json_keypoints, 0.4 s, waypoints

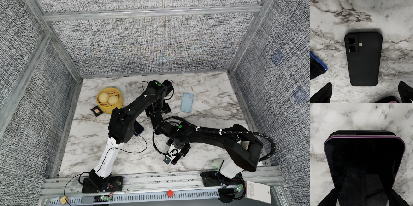R 157 -93 33, 1 0 -100, 66 75 1, 71. L 351 5 86, -1 2 -100, 20 -98 -2, 93. Camera -117 21 921, 55 -1 -83, -5 -100 -3
{"right": {"points": [155.4, -93.3, 153.3, 127.1, -127.5, 32.9, 187.2, -59.0, 33.8]}, "left": {"points": [352.0, 2.7, 206.3, 362.2, -50.4, 85.1, 339.1, 60.7, 87.6]}}

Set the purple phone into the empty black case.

{"right": {"points": [156.6, -92.1, 146.2, 130.5, -124.0, 26.6, 182.9, -64.0, 25.7]}, "left": {"points": [352.0, 2.7, 206.2, 362.3, -50.8, 85.0, 339.0, 61.1, 87.5]}}
